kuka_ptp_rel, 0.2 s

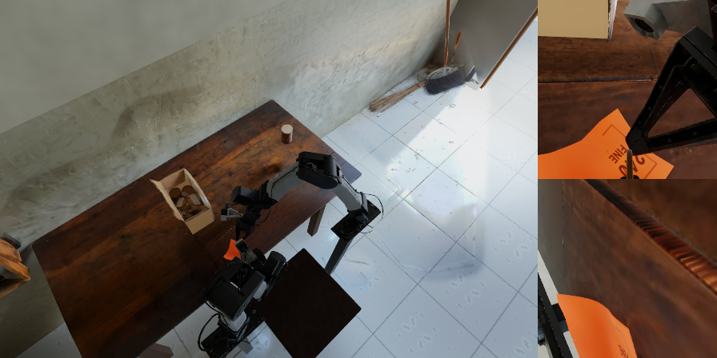R joints 46 125 70 -2 -46 40, 237 106 12, -25 77 -59, 21 -55 -81, 0. L joints -76 93 12 28 -59 -52, 195 122 29, 91 -10 -40, -8 -99 6, 2. Camera -175 300 1147, 41 -35 -84, -65 -76 0

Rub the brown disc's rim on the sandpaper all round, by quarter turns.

L: PTP_REL {A1 0.09, A2 -4.86, A3 -1.27, A4 -0.38, A5 0.22, A6 0.03}
L: GRIP(0.0)
